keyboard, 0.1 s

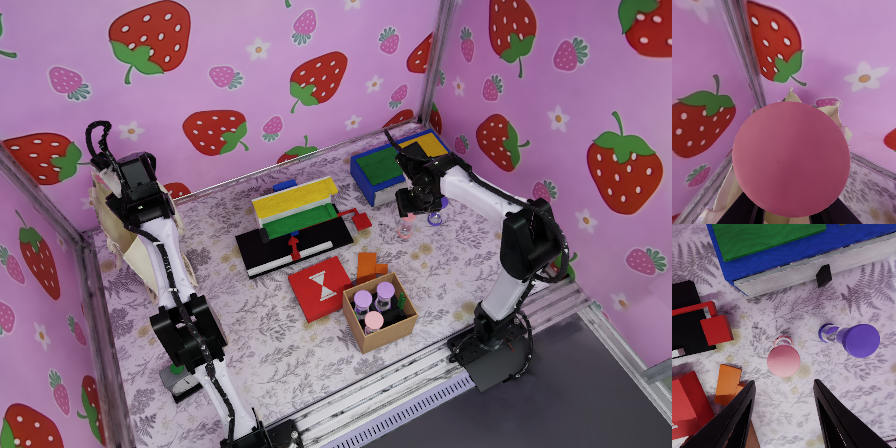R 198 959 688, -6 95 30, 98 0 17, 58. L -497 803 619, -71 50 50, 58 -1 82, 35. Camera 1096, 0 83 56, 100 1 0

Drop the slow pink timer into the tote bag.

R> a2 f7 w5 i1 L> z27
